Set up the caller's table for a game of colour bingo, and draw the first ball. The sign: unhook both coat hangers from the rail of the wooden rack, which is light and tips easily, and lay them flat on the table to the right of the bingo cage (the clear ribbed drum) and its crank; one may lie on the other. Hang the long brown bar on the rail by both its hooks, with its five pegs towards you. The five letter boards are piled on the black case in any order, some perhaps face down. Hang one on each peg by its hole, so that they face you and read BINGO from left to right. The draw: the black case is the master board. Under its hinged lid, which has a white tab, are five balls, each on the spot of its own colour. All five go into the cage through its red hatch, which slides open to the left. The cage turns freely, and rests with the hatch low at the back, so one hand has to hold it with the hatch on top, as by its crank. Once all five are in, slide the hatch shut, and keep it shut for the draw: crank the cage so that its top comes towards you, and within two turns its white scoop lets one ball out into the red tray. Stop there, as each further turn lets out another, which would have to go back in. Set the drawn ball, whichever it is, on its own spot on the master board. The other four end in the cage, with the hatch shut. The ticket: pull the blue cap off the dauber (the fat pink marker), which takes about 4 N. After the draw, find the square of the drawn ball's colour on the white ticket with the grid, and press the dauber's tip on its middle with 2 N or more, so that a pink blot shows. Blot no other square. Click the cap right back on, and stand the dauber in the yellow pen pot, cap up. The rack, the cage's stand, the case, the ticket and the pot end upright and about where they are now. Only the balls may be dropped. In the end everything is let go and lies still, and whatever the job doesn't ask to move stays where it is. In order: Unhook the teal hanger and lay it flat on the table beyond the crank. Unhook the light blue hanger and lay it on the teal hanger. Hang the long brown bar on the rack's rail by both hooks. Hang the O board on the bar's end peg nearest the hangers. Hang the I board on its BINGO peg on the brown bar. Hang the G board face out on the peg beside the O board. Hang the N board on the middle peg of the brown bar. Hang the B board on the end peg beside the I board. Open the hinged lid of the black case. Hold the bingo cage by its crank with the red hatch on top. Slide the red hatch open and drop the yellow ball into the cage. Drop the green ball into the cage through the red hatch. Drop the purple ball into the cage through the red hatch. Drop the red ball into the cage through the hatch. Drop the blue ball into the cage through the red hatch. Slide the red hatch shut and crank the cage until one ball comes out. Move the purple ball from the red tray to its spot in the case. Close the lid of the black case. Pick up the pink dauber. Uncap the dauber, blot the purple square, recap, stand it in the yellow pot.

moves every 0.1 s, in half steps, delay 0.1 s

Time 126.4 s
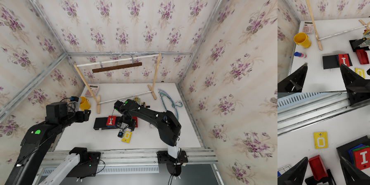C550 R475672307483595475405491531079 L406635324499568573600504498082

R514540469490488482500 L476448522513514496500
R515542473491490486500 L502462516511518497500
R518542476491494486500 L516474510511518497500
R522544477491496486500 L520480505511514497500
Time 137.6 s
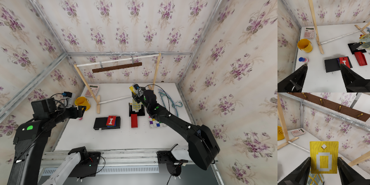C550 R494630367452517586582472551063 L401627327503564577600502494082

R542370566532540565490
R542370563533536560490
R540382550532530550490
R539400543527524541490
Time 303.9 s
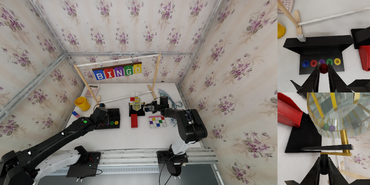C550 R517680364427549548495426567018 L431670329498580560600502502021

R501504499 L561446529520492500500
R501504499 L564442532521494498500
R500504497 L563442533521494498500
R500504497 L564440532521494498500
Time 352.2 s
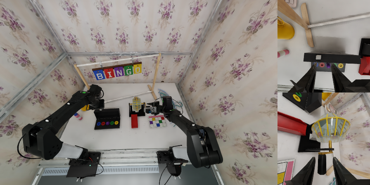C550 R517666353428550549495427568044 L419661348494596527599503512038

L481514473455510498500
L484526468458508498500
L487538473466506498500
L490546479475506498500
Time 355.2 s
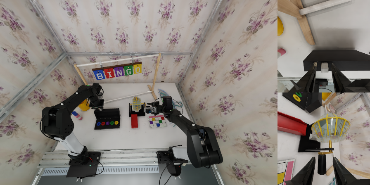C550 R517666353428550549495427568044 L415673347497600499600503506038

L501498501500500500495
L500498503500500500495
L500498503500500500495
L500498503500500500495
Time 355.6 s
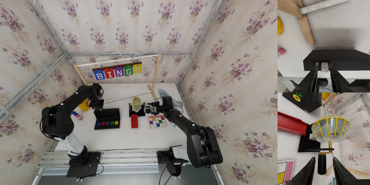C550 R517666353428550549495427568044 L415673347497600498600503506030

L501498504503500500495
L501498504503500500495
L501498504503500500495
L501498504503500500495
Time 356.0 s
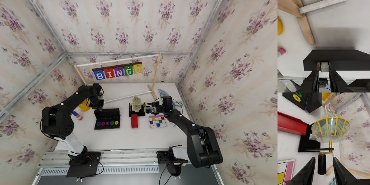C550 R517666353428550549495427568044 L415673347497600498600503506023

L501498504503500500495
L501498504503500500495
L501498504503500500495
L499498504501500501495
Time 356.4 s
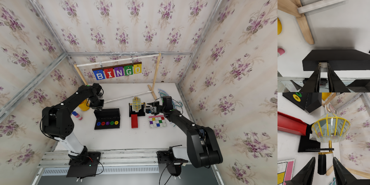C550 R517666353428550549495427568044 L415673347498600498600502506017

L499498504501500501495
L497498503501500501495
L499498504501500501509
L498490490507500501500
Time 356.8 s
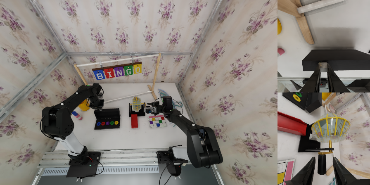C550 R517666353428550549495427568044 L415673347498600498600502506016

L500484477511500503500
L499478458517500503500
L498474442523498503500
L500476428525498502500
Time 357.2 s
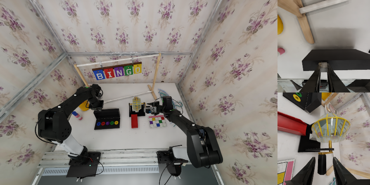C550 R517666353428550549495427568044 L415672345498600502600502506016

L502482424527498504500
L503494425530498504500
L502504429530498504500
L503514433531498502500
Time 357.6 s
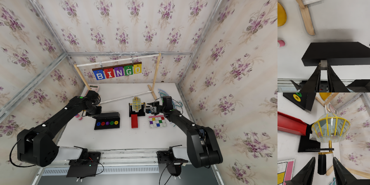C550 R517666353428550549495427568044 L416670332497598518600502506016

L503522436531498502500
L502532441530498504500
L502540443528498502500
L501550450528496502500
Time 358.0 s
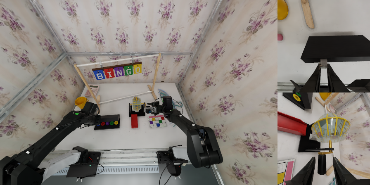C550 R517666353428550549495427568044 L417673320495594533600503506016

L501552459527496501500
L500542475521496501500
L498536487518496501500
L498532493517496500500
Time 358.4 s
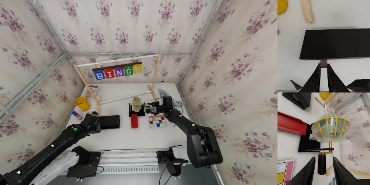C550 R517666353428550549495427568044 L417680313495590544600503506016

L498534493516496501500
L499530496516496501500
L497518503513496501500
L499514507514496500500
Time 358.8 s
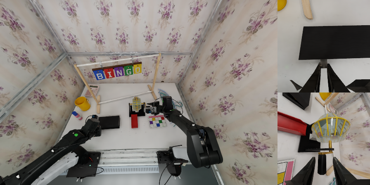C550 R517666353428550549495427568044 L417685311495586550600502506016

L499514507513496501500
L499518507514498500500
L499516507514498500500
L499516507514498500500
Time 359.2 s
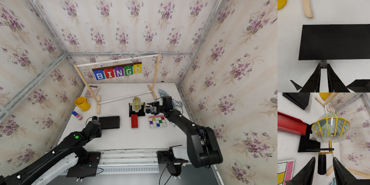C550 R517666353428550549495427568044 L417687310494585553600503507016

L500510508513498501500
L500506508511498500500
L499502510510498498500
L499500510508498500500
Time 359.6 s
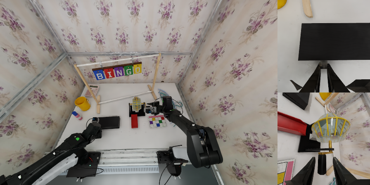C550 R517666353428550549495427568044 L417689310494584555600503507016

L499500510507498498500
L499500510507498498500
L500498508507498498500
L503496508506500500500
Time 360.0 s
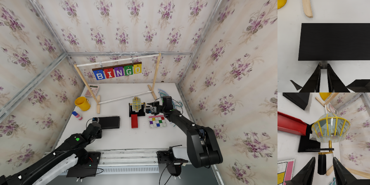C550 R517666353428550549495427568044 L417690310494583555600503507016

L502496507
L502496507
L500496506
L500496506
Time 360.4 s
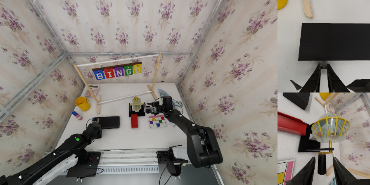C550 R517666353428550549495427568044 L417690311494582556600503508016

L501496504
L501496504
L501496504
L500496503
hold
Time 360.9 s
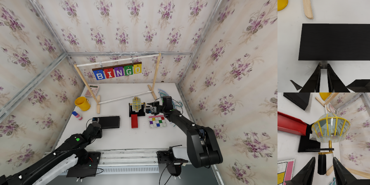C550 R517666353428550549495427568044 L417690311493582557600503508016

hold
hold
L500498500501500499528
L500498500501500499528
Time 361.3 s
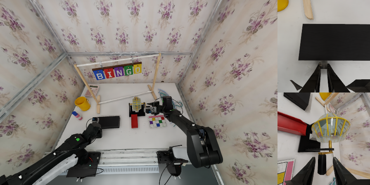C550 R517666353428550549495427568044 L417689311493582557600503508016

L500502494497500500516
L498510487492502503500
L498510487492502503500
L497510489492502503500
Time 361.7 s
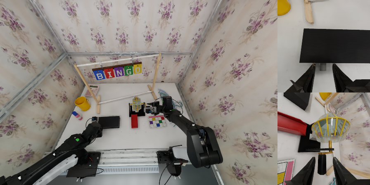C550 R517666353428550549495427568044 L417688313494580560600501509043

L498482470493502502500
L502456455494502500500
L492434453494500500500
L470432459492496503500
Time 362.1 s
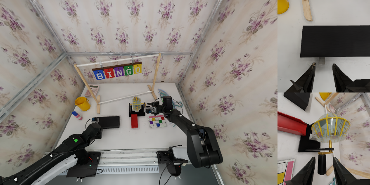C550 R517666353428550549495427568044 L418686310495581558600502506043

L435460481482492510509
L415484498475496514509
L414494511472504515505
L455496509477520509500
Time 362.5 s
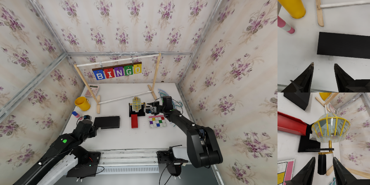C550 R517666353428550549495427568044 L408675308487583555598503518052

L468492516486532503508
L464488523496534499508
L458484526501526499500
L457478533516532498500
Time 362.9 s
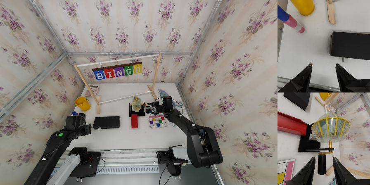C550 R517666353428550549495427568044 L396675309484588545598509518059

L455476537527538498500
L467476534525532497500
L468478536533538498500
L468478536540542497500
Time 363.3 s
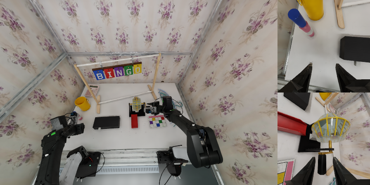C550 R517666353428550549495427568044 L386674311486585551599508514059

L444474532552536495500
L447474532559540496500
L455474535564548498500
L458472535568548499500
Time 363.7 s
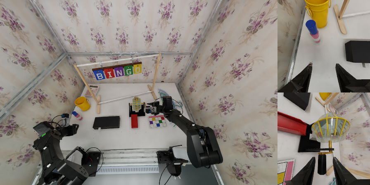C550 R517666353428550549495427568044 L375673312491578562599503510059

L455466535572546500505
L450452535576542505505
L464446532564532512500
L471452536560526513500
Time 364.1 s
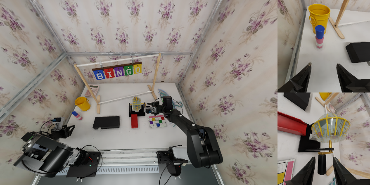C550 R517666353428550549495427568044 L364675314509559580600493494063

L479464533552522509500
L481474529544516504500
L489482526534510502500
L499482527528506505500
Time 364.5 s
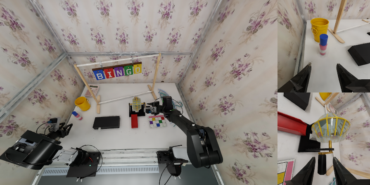C550 R517666353428550549495427568044 L360674318515547587599497485063

L505488527523506503500
L512498522518504496500
L516502521515504493500
L516502518514504491500
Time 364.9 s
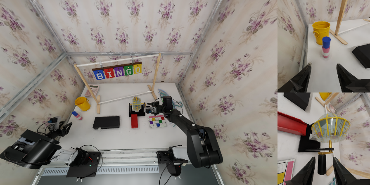C550 R517666353428550549495427568044 L358674321513542590599504484063

L517502520514504491500
L516502518513504490500
L517500514513504490500
L516496510511504491500
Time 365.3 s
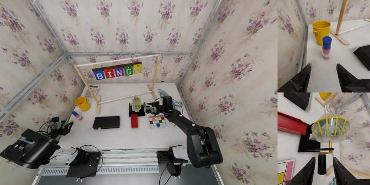C550 R517666353428550549495427568044 L358676323513541590599503484063

L517492505511504491500
L521492504511506491500
L523494503511506491500
L523494503510506490500
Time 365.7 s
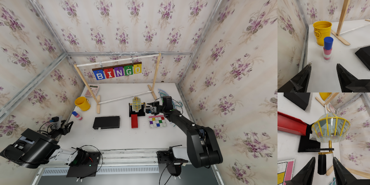C550 R517666353428550549495427568044 L358676324513540591599504485063

L520494503508506491500
L511492503507504496500
L508494500504502496500
L506498500
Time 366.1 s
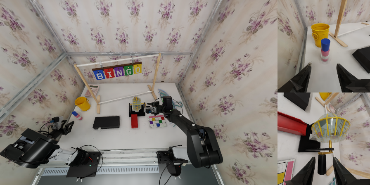C550 R517666353428550549495427568044 L360676324515536592599501483063

hold
hold
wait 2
L504508518
L510514538
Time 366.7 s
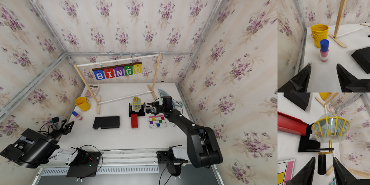C550 R517666353428550549495427568044 L360675325516535592598501482063

L509518551
L494516555499494507500
L480514555499490510500
L475514554500490511500
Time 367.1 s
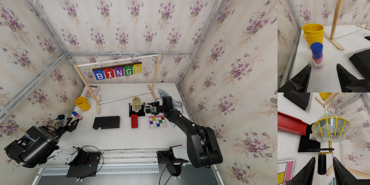C550 R517666353428550549495427568044 L367679332522535591597496478063

L475512551500488511500
L474512550500488511500
L474504536502488513500
L472500523503488511500
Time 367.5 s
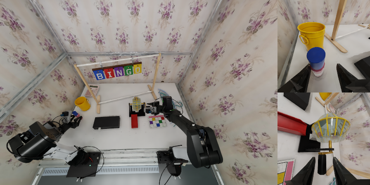C550 R517666353428550549495427568044 L368682339522535591597496478063

L470496510503488511500
L473496507502490510500
L477498506499492510462
L479500505499492510462
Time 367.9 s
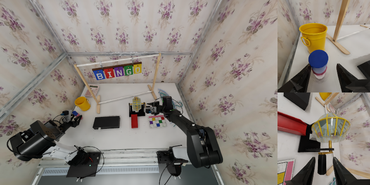C550 R517666353428550549495427568044 L366682340520535592598497480055

L482500504500494508479
L485498504500496508493
L489498503500498506493
L492500503500498503493
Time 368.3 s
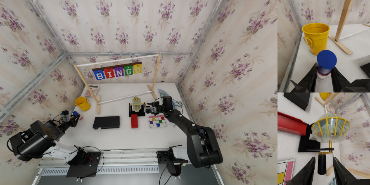C550 R517666353428550549495427568044 L365682341517535592598499482033

R521488487 L493474502
R541474473 L493448502
R545464465497500503500 L499418501
R539464463494500503500 L506396500501502499490
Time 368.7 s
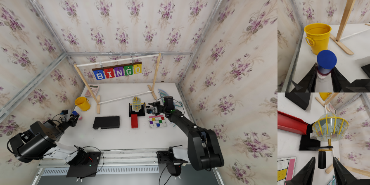C550 R521664352429549550496426567044 L364679341515537592599500484033

R525478463489498503500 L513404498500504494490
R512476467477500503500 L535424492490504479490
R502466472472504506500 L555440489483506466490
R490456476465508508500 L575448486475506456490
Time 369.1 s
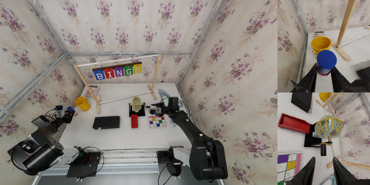C550 R525660347429551548497430571044 L363664341514537592599502485033

R481460473456514511500 L582450485474504452490
R473466474446518512500 L587458482470502448490
R469472475441520509500 L589464480468502444490
R469474478438524509500 L587464479467502442490
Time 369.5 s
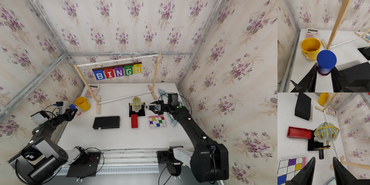C550 R521653344428555541503443582044 L374658341523544587597482484033

R470478482434526508500 L587462479467500442490
R471486481432526507500 L589458478468500444490
R471486481432526507500 L589456478470500445490
R473486479434526505505 L587454479470500445490
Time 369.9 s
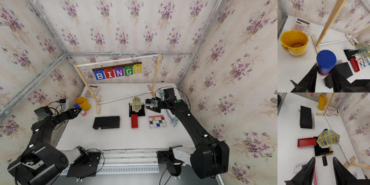C550 R515647342427561532513466593044 L386654339535551579590457488033

R471484478434526505505 L586452478470500445490
R470482479434526505500 L587450479468500444490
R470480479434526505500 L586448478470498445490
R470478479435526507500 L589446478470498445490
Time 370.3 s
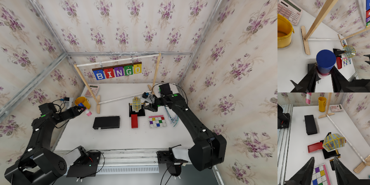C550 R509643339427565521523494597048 L397651337546554571577437497033

R469478478435526507500 L589444478471500444490
R464476476434524508500 L587442479471500444490
R461472476434522511500 L587440479471500441490
R460470475434522511500 L589436478471500441490
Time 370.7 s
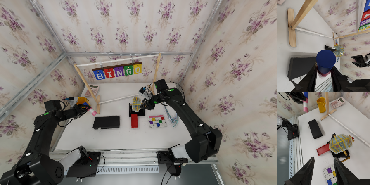C550 R504639337427568513532517593048 L408647335555553564564424508033

R461470474434522511500 L589434478472500440490
R461468474434520511500 L587430479474500441490
R460468475434520511500 L585430482474502441490
R459468477434520511500 L585434482474502441490
